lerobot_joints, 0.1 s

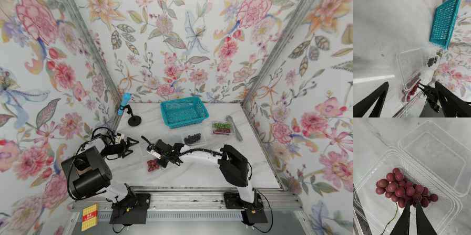R joints 65 122 90 -30 0 -1, 215 164 56, 19 44 -88, 91 -40 0, 9. L joints 35 93 53 -51 52 5, 281 335 88, 42 -67 -61, 31 -53 79, 92. Camera -58 59 797, 64 0 -77, 0 -100 0
{"right_j1.pos": 65.3, "right_j2.pos": 121.7, "right_j3.pos": 90.5, "right_j4.pos": -30.4, "right_j5.pos": -0.2, "right_j6.pos": -1.0, "right_grip.pos": 10, "left_j1.pos": 34.8, "left_j2.pos": 92.9, "left_j3.pos": 53.1, "left_j4.pos": -51.4, "left_j5.pos": 52.0, "left_j6.pos": 5.3, "left_grip.pos": 97}

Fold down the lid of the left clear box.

{"right_j1.pos": 65.8, "right_j2.pos": 121.8, "right_j3.pos": 88.2, "right_j4.pos": -29.4, "right_j5.pos": 0.4, "right_j6.pos": -0.9, "right_grip.pos": 10, "left_j1.pos": 33.8, "left_j2.pos": 94.9, "left_j3.pos": 50.5, "left_j4.pos": -49.8, "left_j5.pos": 54.4, "left_j6.pos": 3.2, "left_grip.pos": 97}
